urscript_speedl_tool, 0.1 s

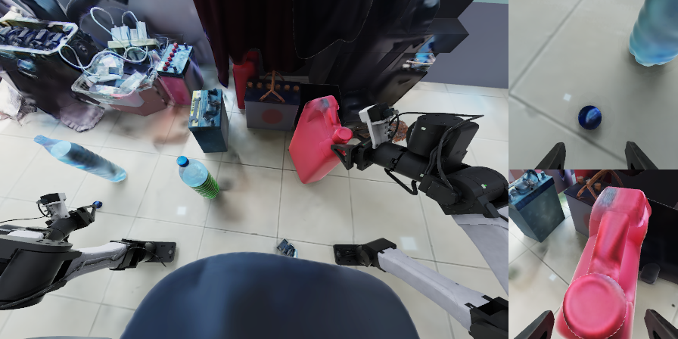R 259 411 257, -44 55 71, 85 2 52, 83. L -661 658 104, -22 72 66, 94 -2 33, 54. Camera 725, -1 92 38, 100 1 0

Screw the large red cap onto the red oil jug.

speedl(in_tool([0.001, 0.039, -0.004, 0.26, 0.01, -0.13]), a=5) # right
rq_move(42) # right
speedl(in_tool([0.000, 0.000, 0.000, 0.00, 0.00, 0.00]), a=5) # left
rq_move(108) # left
